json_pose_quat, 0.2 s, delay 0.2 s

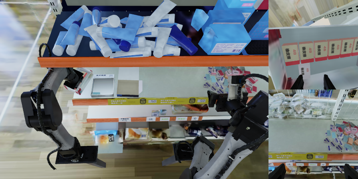R 188 -353 263, 86 -3 -50, -1 -100 5, 93. L 376 329 44, 23 1 -97, 87 -45 20, 33. Camera -111 25 824, 49 -3 -87, -3 -100 1
{"right": {"position": [0.188, -0.353, 0.263], "rotation": [0.024, 0.867, 0.008, 0.497], "gripper": 0.093}, "left": {"position": [0.376, 0.329, 0.044], "rotation": [0.058, 0.845, 0.523, 0.099], "gripper": 0.033}}

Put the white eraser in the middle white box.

{"left": {"position": [0.373, 0.332, 0.047], "rotation": [0.042, 0.844, 0.527, 0.095]}}
